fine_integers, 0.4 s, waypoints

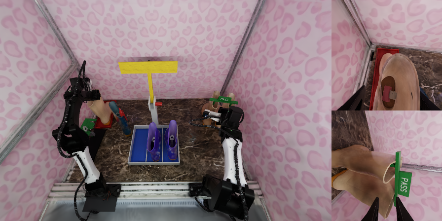R 370 -404 284, 91 -14 -40, 38 -12 92, 27. L 552 437 253, 70 10 -70, 13 -99 -1, 68. Camera -112 -82 889, 63 1 -78, -1 -100 -2
37003,-40408,28387,16373,13252,9300,2721,55155,43667,25350,-28413,-1886,-11856,6763

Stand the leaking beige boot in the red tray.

38095,-29556,30866,19286,17514,11840,4335,52093,42832,28583,-28493,-2264,-11496,6831
